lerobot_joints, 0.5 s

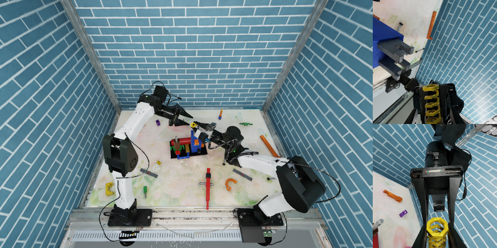R joints 33 86 43 51 -25 -47, 339 -2 299, 53 84 11, 49 -41 77, 22. L joints -18 115 115 -64 63 -57, 375 25 295, -9 -91 -41, 43 -40 81, 37. Camera -123 35 861, 64 0 -77, 0 -100 -1
{"right_j1.pos": 32.7, "right_j2.pos": 85.6, "right_j3.pos": 42.8, "right_j4.pos": 51.1, "right_j5.pos": -25.3, "right_j6.pos": -47.3, "right_grip.pos": 23, "left_j1.pos": -18.0, "left_j2.pos": 114.7, "left_j3.pos": 114.8, "left_j4.pos": -63.5, "left_j5.pos": 62.8, "left_j6.pos": -56.8, "left_grip.pos": 39}

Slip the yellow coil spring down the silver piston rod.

{"right_j1.pos": 32.7, "right_j2.pos": 85.6, "right_j3.pos": 42.8, "right_j4.pos": 51.1, "right_j5.pos": -25.3, "right_j6.pos": -47.3, "right_grip.pos": 16, "left_j1.pos": -15.8, "left_j2.pos": 116.8, "left_j3.pos": 118.1, "left_j4.pos": -70.2, "left_j5.pos": 64.7, "left_j6.pos": -52.1, "left_grip.pos": 40}
